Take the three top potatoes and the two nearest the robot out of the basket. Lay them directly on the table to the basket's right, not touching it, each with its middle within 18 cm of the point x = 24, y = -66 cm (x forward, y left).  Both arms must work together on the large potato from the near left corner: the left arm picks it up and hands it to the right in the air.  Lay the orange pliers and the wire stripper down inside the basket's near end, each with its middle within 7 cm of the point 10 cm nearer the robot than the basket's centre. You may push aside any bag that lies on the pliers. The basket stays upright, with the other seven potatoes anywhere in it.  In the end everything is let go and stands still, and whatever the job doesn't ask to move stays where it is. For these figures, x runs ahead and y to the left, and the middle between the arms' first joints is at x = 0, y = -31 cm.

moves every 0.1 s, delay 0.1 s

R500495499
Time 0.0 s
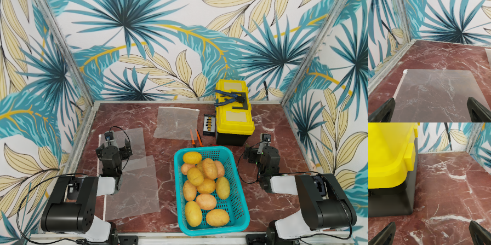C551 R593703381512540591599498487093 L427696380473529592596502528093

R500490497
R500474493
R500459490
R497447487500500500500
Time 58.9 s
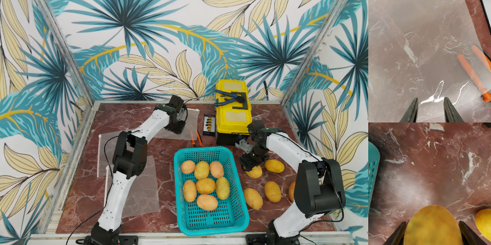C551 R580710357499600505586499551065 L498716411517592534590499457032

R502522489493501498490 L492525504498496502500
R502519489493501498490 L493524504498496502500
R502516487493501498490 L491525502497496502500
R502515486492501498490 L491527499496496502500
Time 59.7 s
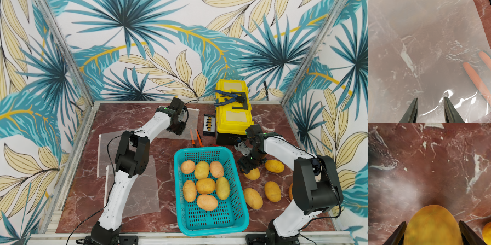C551 R580715358498600507586498550065 L499718414518591537591499458032

R502508483491500498518 L488529493494497503500
R502508482490500498518 L488529492493497503500
R502507483491500498517 L487529491493497504500
R502506486492500498500 L487529490492497504500
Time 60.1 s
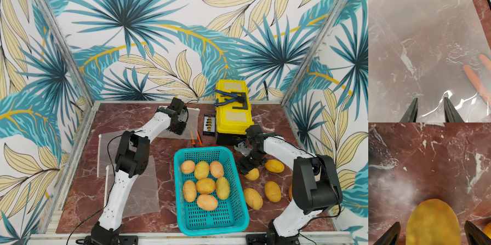C551 R580716357499600504586499550082 L499718415519590538591499458032

R501504490495500499500 L487529490492497504500
R500502494 L487528490492497504500
R500500498 L487528490492497504500
L488527490492497504500
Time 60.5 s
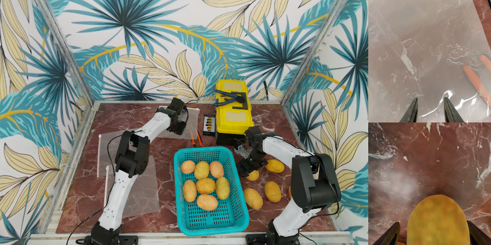C551 R580717355500600500586500550082 L499719415519590539591499458032

L488527490492497504500
L488527489492498504500
L488526489492498504500
L488526489492498504500
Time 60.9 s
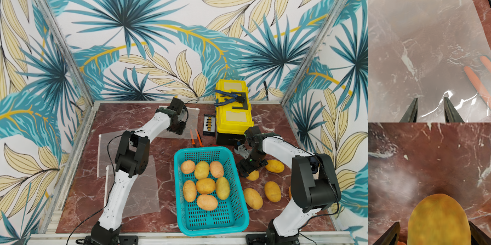C551 R580717354500600499586500550082 L499719415519590539591499459032

L488526489492498505500
L488526489492498505500
L486525491492498505500
L484524492493498504500
L478522497493498504500
L472521500493498505500
L468519503493498505500
L466517503492499506500
L471517499492500506500
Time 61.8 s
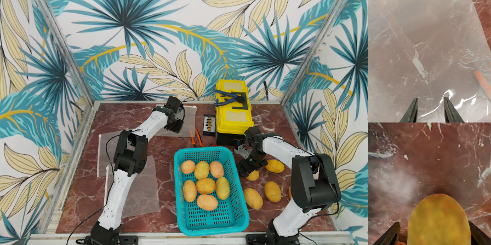C551 R580717354500600499586500550082 L495718419520590540592497461032

L477517495492501506500
L484514490492501506500
L488512488492500506500
L490505488492498505500
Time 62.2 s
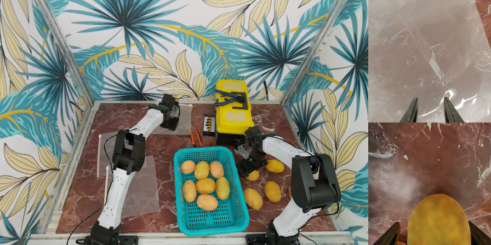C551 R580717355500600499586500550082 L490719421518590539593497462032

L492498488492495505500
L497486486492489503500
L505470487494484501500
L522466479495479499500
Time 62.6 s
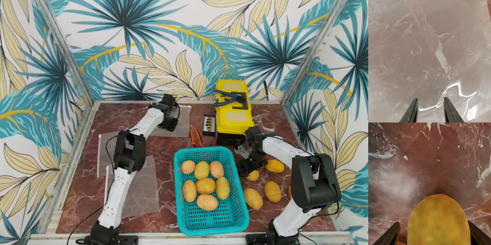C551 R580717355500600500586500550082 L487719419512594532596498471032

L539468471497475498500
L557477459496472497500
L565479453497469496500
L559476461501469495500
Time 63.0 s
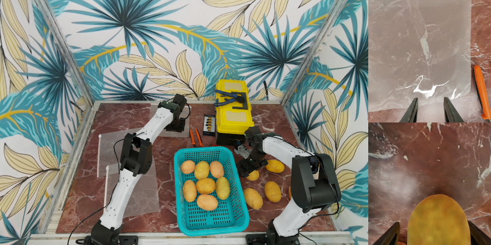C551 R580717355500600500586500550082 L503714409505595530600497493032

L546479467502469494500
L527484478502474495500
L514486487503479496500
L504486496503486498500
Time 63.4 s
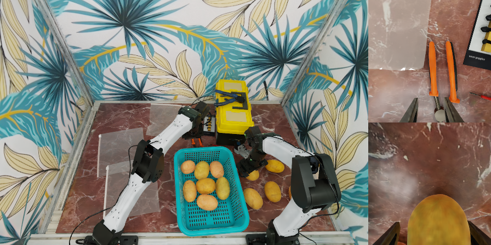C551 R580717355500600500586500550082 L517712399503595531598492516032

L501486499503492499500
L500486500503495499500
L501486501503498499500
L501486500503499500500
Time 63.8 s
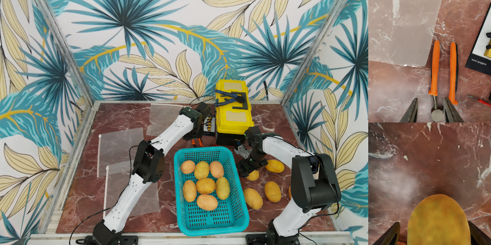C551 R580717355500600500586500550082 L516712399501595531597491523032

L501487499
L502487500
L502487500
L503487500
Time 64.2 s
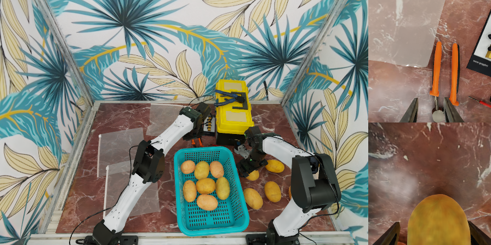C551 R580717355500600500586500550082 L516711400500595532597492524032

L503490500
L503491500
L502491501
L501493501
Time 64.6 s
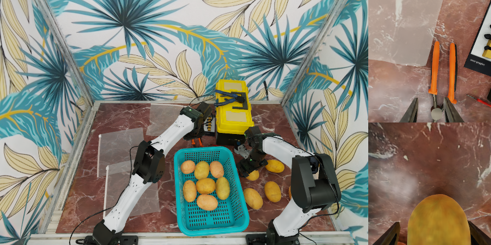C551 R580717355500600500586500550082 L516710399500594533597492523032

L500494501
L500495501
L500495501
L500496501
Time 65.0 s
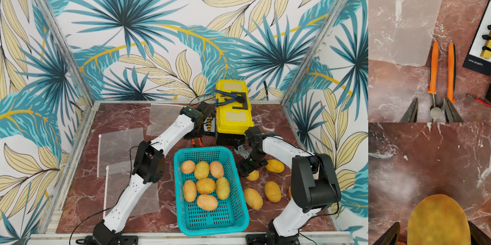C551 R580717355500600500586500550082 L517710399500594533597491523032

L500497500
hold
hold
hold
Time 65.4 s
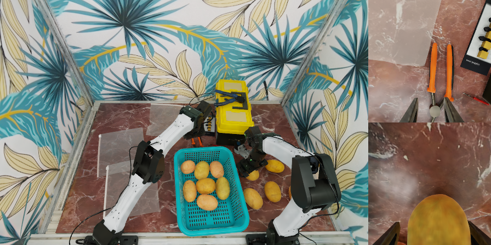C551 R580717355500600500586500550082 L517708400501594534597491523032

L499503500
L500503500
L499503500
L500503500
R500499500 L501505500
R500498500 L501507501
R500494500 L503514501
R500491500 L506521502499501501500
R500485500 L507531502
R500480501 L508539502497502502500
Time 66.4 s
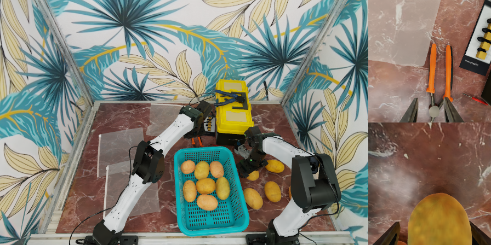C551 R580717354500600498586501550082 L517708400502594535597490523032

R499472504503500501500 L507545501496502503500
R499467505505500501500 L505548499495502504500
R499462504506500502500 L504542499495501503500
R499461503506500503500 L504534499496501502500
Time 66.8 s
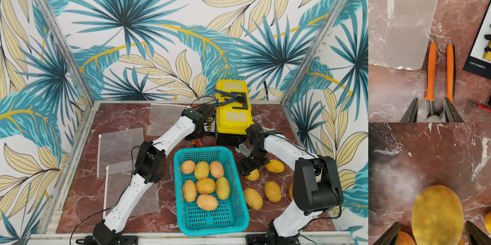C551 R580711354500600501586500550082 L518715400500594533597492523032

R499459502506500504500 L503530500497501502500
R498458501507500505500 L503528499497501502500
R498458501508500506500 L503528499497501502500
R498458500509499506500 L503528499497501502500
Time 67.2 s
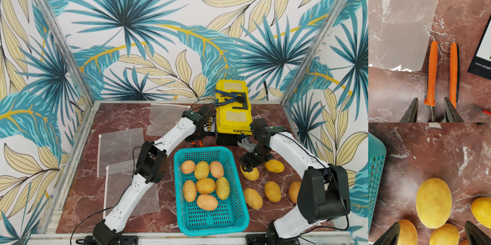C551 R580701355498600506587498550082 L518717401500595532597492523032

R497461501509499507500 L503529499497501502500
R497464501509499507500 L503528499497501502500
R497468502508499507500 L503527499498501501500
R496471502507498506500 L503527499
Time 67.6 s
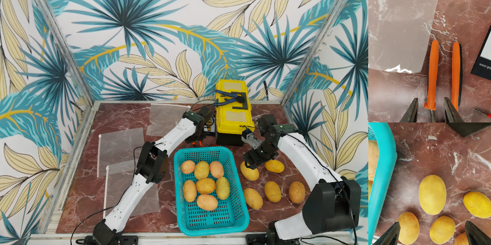C551 R580692354494599514587499549082 L518719401499595532597493523032

R496475503507498505500 L502526498497501502500
R496477503507498505500 L502520498497501502500
R497481503506499504500 L502518498
R497482504505499504500 L501521497497501502500
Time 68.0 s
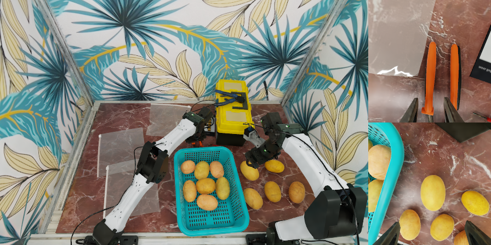C551 R580687354491598517587499550082 L519719402501594534597491523032

R497485505504499504500 L499525494496501503468
R497487504504499503500 L499524494496501503469
R497488504504499503500 L499520494496501502489
R497489504504499503500 L500518492495502502500
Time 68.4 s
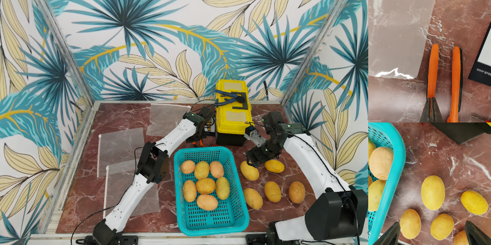C551 R580686354490598518587500550082 L519720402500594534597492523000

R497489504504499503500 L499518492495501502500
R498490504504499502500 L499518492495501502500
R498493503503499501500 L499518493495501502500
R499497501 L499518493495501502500
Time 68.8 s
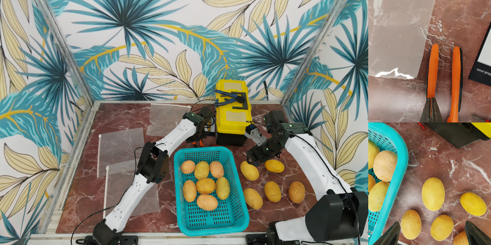C551 R580683355488597521586500550082 L519720402500594534597492523000

L499518493495501502500
L499517493496501501500
L499518493496501501500
L499518492495501502500
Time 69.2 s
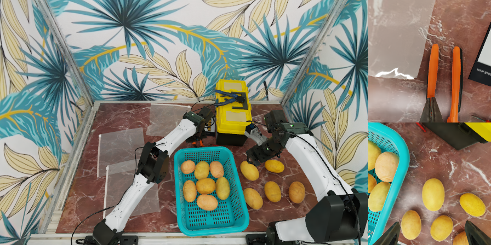C551 R579683355488597521586500551082 L519720402500594535597492523000

L499518493495501501500
L499517493495501501500
L499518493495501501500
L499518493495501501500
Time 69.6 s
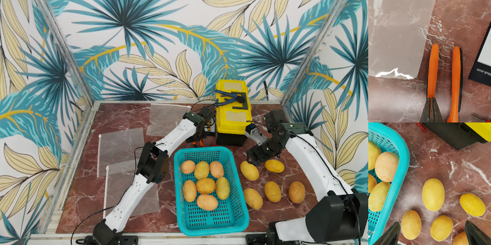C551 R579683355488597521586500551082 L519720402500594535597492523000

L500514493496501501500
L500511493497501501500
L500503494499502501500
L500495495501502501500
L501492495502501501500
L501489495
L501489495501501500533
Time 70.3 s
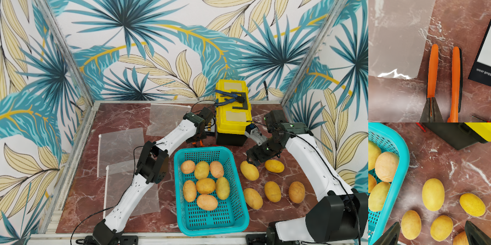C551 R579683355488597521586500551082 L519720402499593536597493522000

L501490495500501500533
L500489497501501499521
L501483501502501498500
L501483503503501498500
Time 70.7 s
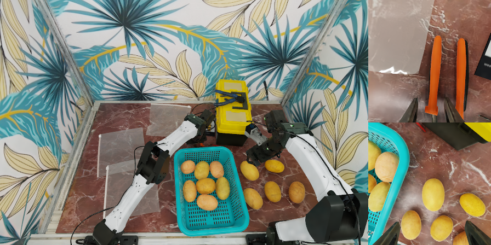C551 R579683355488597521586500551082 L519723400496594534598496522033

L502479505504501497500
L502480505504500497500
L502482504503500497500
L502488504503500497500
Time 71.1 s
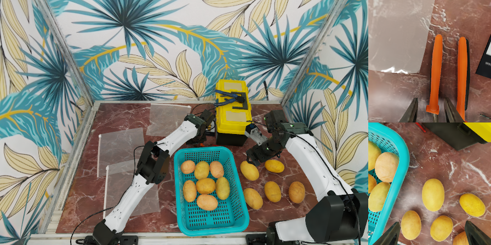C551 R579683355488597521586500551082 L519720400497594535598495521033

L501498503
L500507502
L500511501
L500509502
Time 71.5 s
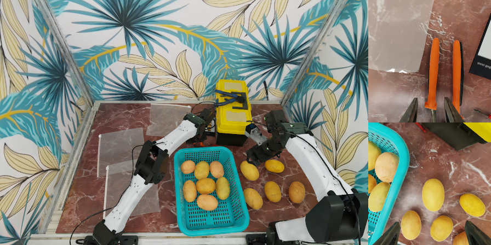C551 R579683355488597521586500551082 L519721400498593536598494521033

L501506503
L502503504
L501503504
L500505502
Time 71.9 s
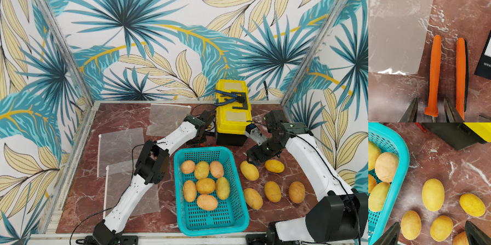C551 R579683355488597521586500551082 L519723400498593536598494521033

L500506502
L500507502
L500508502
L499508502
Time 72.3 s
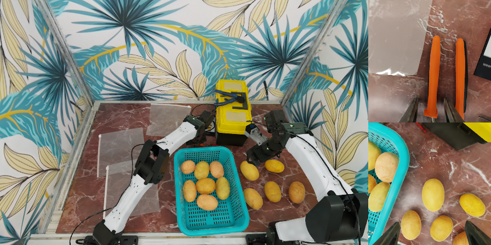C551 R579683355488597521586500551082 L519723400499593537598493521033

L499508501
L499508501
L499508501
L499508501
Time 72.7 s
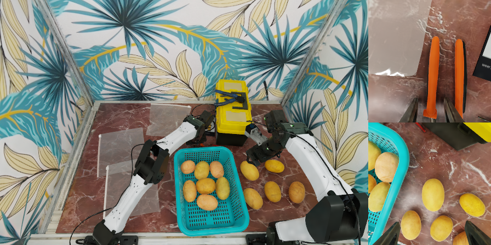C551 R579683355488597521586500551082 L519723401499593537598492521033

L499508500
L499508499
L499507499
L499508499499500501480
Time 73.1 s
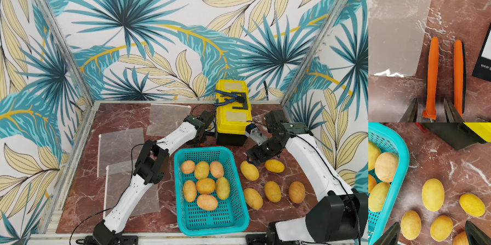C551 R580683355488597521586500551082 L520723401500593538598492521033

L499507499499500501480
L500507498499500501489
L499506499
L499506499
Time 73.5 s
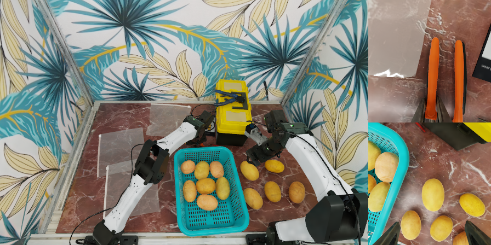C551 R580683355488597521586500551082 L520723401499593538598492521013

L499506499
L500506498499500501487
L499506499499500501487
L499506498498500501490
L498506499498500501490
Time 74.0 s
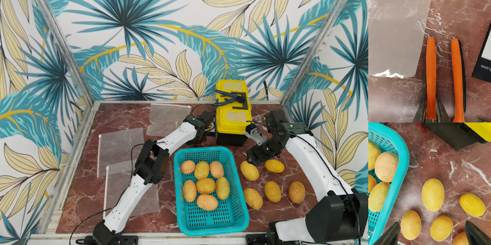C551 R580683355488597521586500551082 L520723401500593538597492521011

L499505498499500501490
L499505498
L499505498
L499505499
L499505499
L498505499
L498505499
L498505499
L499505499
L498502499
L498499500
L498490502
L498481504
L497461506502500498490
L495441507504500496490
